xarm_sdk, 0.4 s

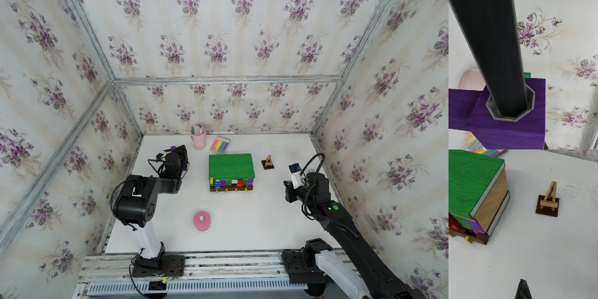R 274 -231 176, 75 28 -60, 34 -94 0, 0. L 502 244 153, 98 -6 -16, 16 0 99, 21. Camera -118 48 884, 64 -2 -77, -2 -100 0
right.set_servo_cartesian([274.3, -231.4, 175.8, -179.7, -53.4, 19.8])
right.set_gripper_position(0)
left.set_servo_cartesian([502.4, 243.6, 153.3, 99.4, 0.4, 86.6])
left.set_gripper_position(181)

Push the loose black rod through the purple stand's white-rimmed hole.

right.set_servo_cartesian([274.3, -231.4, 176.0, -179.7, -53.4, 19.7])
left.set_servo_cartesian([497.3, 254.4, 151.5, 100.1, 0.3, 88.1])
left.set_gripper_position(0)
